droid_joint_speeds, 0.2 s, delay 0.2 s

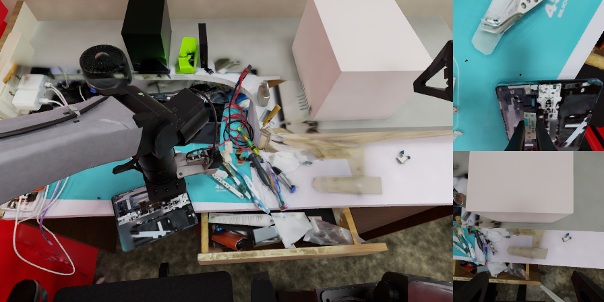R joints -13 77 100 -84 -6 -11, 277 -352 309, 48 1 -88, 0 -100 -1, 92. L joints -43 110 79 -60 0 31, 254 74 43, -1 2 -100, -97 -26 1, 13. Camera 62 -5 553, 47 -9 -88, -10 -99 5

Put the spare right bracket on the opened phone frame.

[0.00, 0.00, 0.00, 0.00, 0.00, 0.00, 0.00, -0.04, 0.03, -0.06, 0.10, 0.00, -0.06, 0.88]
